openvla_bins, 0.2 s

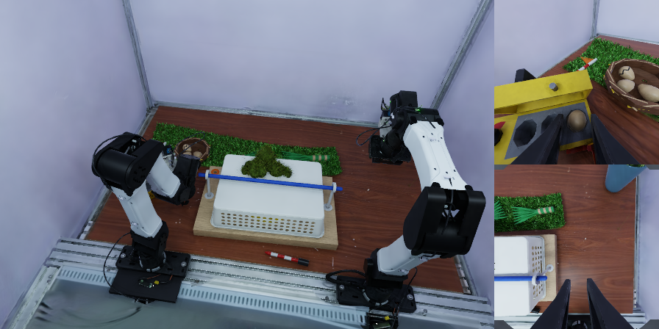R 375 -14 952, 5 34 94, 99 11 -9, 26. L -269 29 1138, -48 -25 84, 86 -30 41, 40. Camera 882, 1 -71 -71

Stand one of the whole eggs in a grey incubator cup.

128 128 128 128 128 128 72 135 124 110 123 129 130 111
